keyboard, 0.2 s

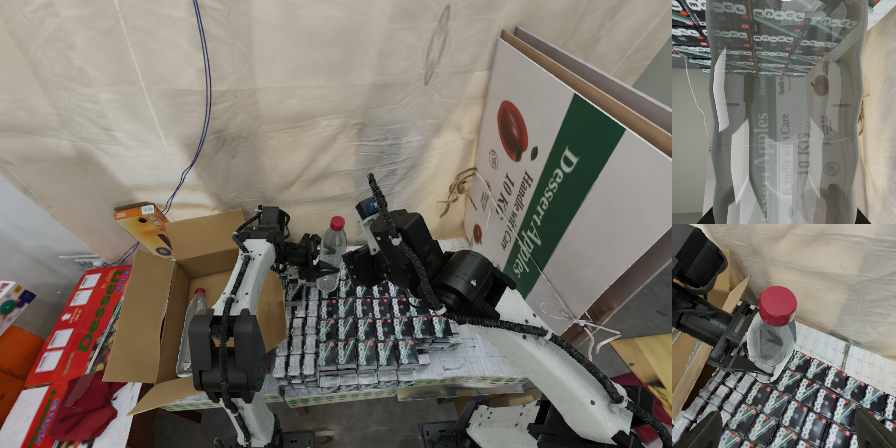R 45 468 345, -38 59 72, 88 -1 48, 83. L -22 622 424, 86 48 14, -16 0 99, 55. Camera 916, -2 75 66, 100 2 0

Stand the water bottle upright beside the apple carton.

R> a4 r2 x1 L> d4 f4 k1 l1 x40
